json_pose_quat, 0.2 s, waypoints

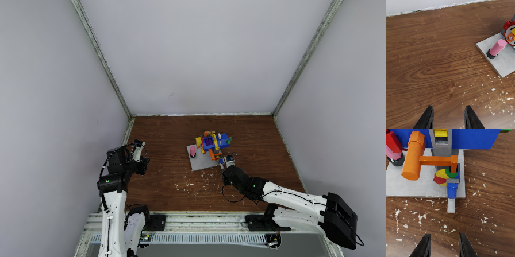R 232 -118 107, 72 19 -67, 24 -97 -1, 34. L 235 300 240, 72 -20 -66, -26 -96 1, 38. Camera -130 49 910, 64 2 -77, 0 -100 -2
{"right": {"position": [0.232, -0.118, 0.107], "rotation": [0.055, -0.907, -0.107, -0.404], "gripper": 0.034}, "left": {"position": [0.235, 0.300, 0.240], "rotation": [0.057, 0.903, -0.121, 0.408], "gripper": 0.038}}

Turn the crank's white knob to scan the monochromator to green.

{"done": true}
